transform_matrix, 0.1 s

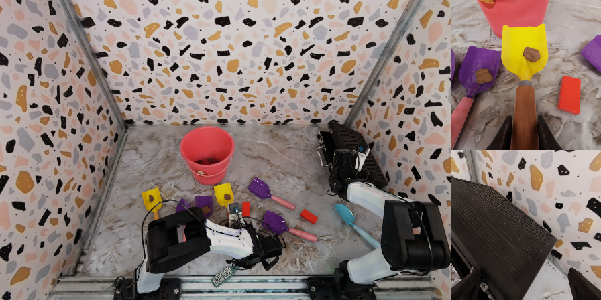R 369 -443 149, 52 -74 -42, -73 -64 24, 93. L 211 37 59, 82 22 -53, 26 -97 -1, 23. Camera -138 67 871, 65 -1 -76, -1 -100 0
right matrix: 0.448 -0.729 0.518 0.369 -0.186 -0.643 -0.743 -0.443 0.875 0.236 -0.423 0.149; gripper: 0.093
left matrix: 0.514 0.260 0.817 0.211 0.134 -0.966 0.223 0.037 0.847 -0.005 -0.531 0.059; gripper: 0.023

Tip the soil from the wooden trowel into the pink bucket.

right matrix: 0.341 -0.833 0.435 0.360 -0.189 -0.514 -0.837 -0.467 0.921 0.203 -0.333 0.161; gripper: 0.092
left matrix: 0.515 0.272 0.813 0.200 0.138 -0.962 0.235 0.041 0.846 -0.009 -0.533 0.081; gripper: 0.000
